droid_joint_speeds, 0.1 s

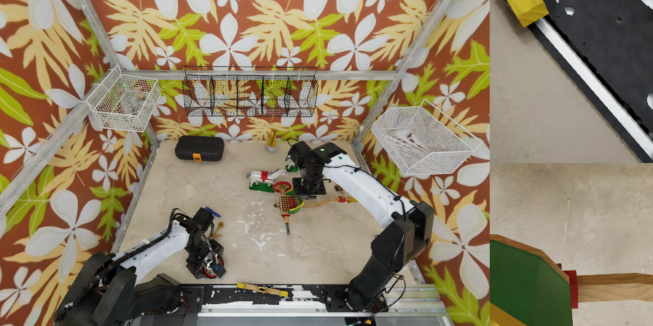R joints 28 103 97 -83 3 29, 298 -155 162, 3 -5 -100, -2 -100 5, 4. L joints -26 73 31 -53 25 107, 100 180 20, -26 -34 -90, -76 65 -2, 77. Camera -50 65 799, 63 0 -78, 0 -100 0

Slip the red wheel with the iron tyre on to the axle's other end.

[-0.01, 0.00, 0.05, -0.02, 0.00, 0.04, 1.00, 0.02, -0.06, 0.06, -0.17, 0.01, 0.01, 0.62]
